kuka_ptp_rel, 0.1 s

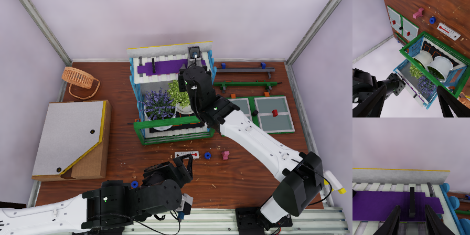R joints 38 101 88 -7 32 9, 468 -43 304, 95 9 -29, 10 -99 4, 41. L joints -81 68 69 -45 -37 94, 149 7 282, 67 -49 -56, -6 72 -69, 83. Camera 9 11 875, 42 0 -91, -2 -100 -1

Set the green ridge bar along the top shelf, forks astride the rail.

R: PTP_REL {A1 -1.51, A2 -1.34, A3 1.06, A4 -3.02, A5 -2.29, A6 -0.42}
R: GRIP(50.2)
L: GRIP(84.2)
